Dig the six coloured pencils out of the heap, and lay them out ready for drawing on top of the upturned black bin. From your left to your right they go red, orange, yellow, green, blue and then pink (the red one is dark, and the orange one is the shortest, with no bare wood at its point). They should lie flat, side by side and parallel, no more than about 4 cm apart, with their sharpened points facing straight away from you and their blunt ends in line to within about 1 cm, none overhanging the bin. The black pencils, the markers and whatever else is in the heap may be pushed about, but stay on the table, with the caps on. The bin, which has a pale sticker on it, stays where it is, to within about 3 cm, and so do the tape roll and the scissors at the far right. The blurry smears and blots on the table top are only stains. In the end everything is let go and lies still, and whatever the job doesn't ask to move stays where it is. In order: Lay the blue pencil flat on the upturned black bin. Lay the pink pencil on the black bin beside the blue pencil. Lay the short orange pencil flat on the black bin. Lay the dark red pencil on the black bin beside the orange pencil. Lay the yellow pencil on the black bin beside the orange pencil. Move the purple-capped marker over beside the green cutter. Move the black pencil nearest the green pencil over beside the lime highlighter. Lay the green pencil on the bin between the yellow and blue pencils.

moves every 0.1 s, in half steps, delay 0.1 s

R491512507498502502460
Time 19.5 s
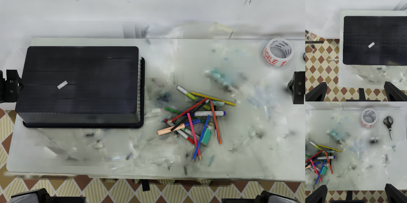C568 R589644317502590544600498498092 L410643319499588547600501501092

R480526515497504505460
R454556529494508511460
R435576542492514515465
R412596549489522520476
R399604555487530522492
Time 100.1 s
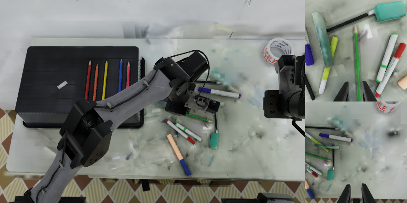C568 R577670317500592538600500500019 L525707325529596496466507406022

R499498504
hold
hold
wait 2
L500512500496494503500
L498526502493488505500
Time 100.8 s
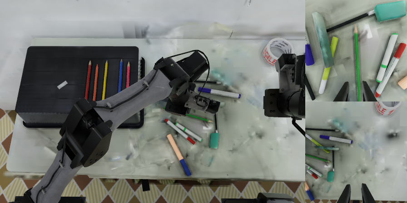C568 R577670317500592540600500500019 L525707325529596496466507406022

L496540499491490507500
L491550495489492510500
L489544494491494509500
L491536495493494507500
L491526495495496505500
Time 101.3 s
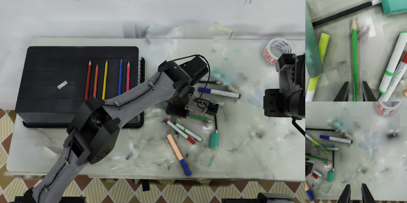C568 R577670317500592540600500500019 L525715324524597492468500405022

L491524497495496505500
L493518497497496505500
L493514497
L494512499
L494512499
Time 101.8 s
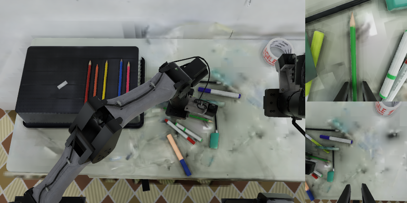C568 R577670317500592540600500500019 L524717324523597491469499405022

L494512499
L494512499
L494512499498498502477
L493512497498498502477
L493512497498498502493
L493512495498500502494
L496496499500500500494
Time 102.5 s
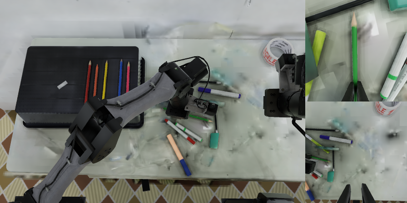C568 R577670317500592540600500500019 L524717325523597492470499405006

L500480500502500498494
L501448506507496493494
L502416512510494488494
L479370525512472488494
L461326540514452486494
L429296551514424488494
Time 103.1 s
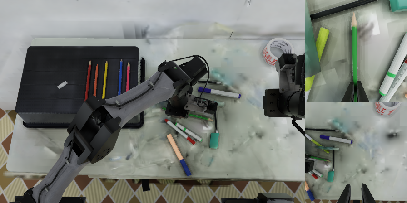C568 R577670317500592540600500500019 L523714325524597493476499403006

L405292555512406488494
L381324544507390493494
L368358534501382496494
L362394523497376496494
L363410520499374496494
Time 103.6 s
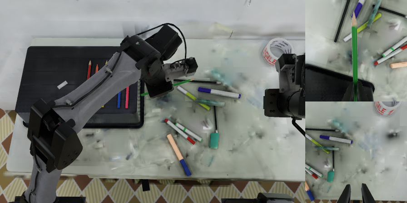C568 R577670317500592540600500500019 L504687336525596511536501407006

L363426514503372493494
L365434514507370491494
L372454509510376488494
L382470511516382487494
L413484513521406489494
